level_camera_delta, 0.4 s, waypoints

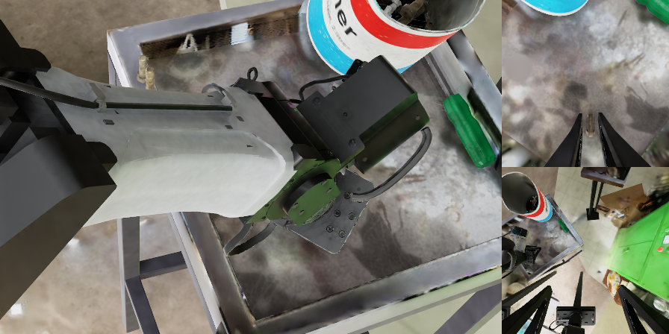R 351 390 195, 13 88 46, 97 -1 -25, 95. L 130 674 338, 23 90 37, 86 -1 -51, 24. Camera 692, 10 87 48, 99 -12 0

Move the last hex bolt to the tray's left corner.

R500500500 L500502498499501500501
